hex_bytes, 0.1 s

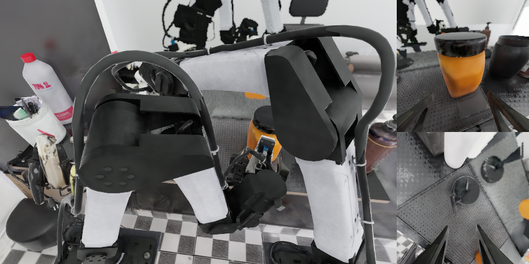R -68 427 456, -4 88 46, 65 -33 68, 46. L 145 452 335, 38 18 91, 92 3 -39, 91. Camera 539, -3 72 69, 100 4 0

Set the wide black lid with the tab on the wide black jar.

8167F081480C8127CA7F5800800800800800800000
